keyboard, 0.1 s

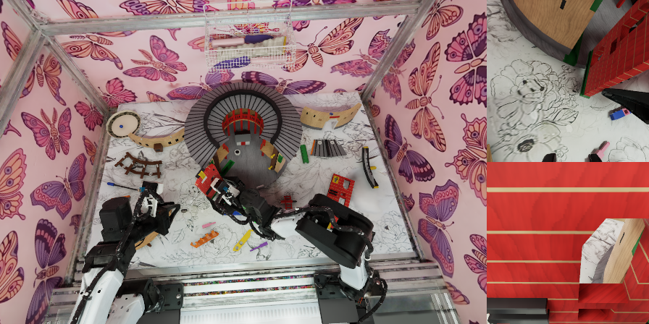R -100 780 283, -77 28 57, 56 -12 82, 80. L -221 726 206, 49 59 64, 87 -33 -36, 19. Camera 869, -1 90 44, 100 1 0

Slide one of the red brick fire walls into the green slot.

R> a1 f1 w1 k1 x40 L> x1
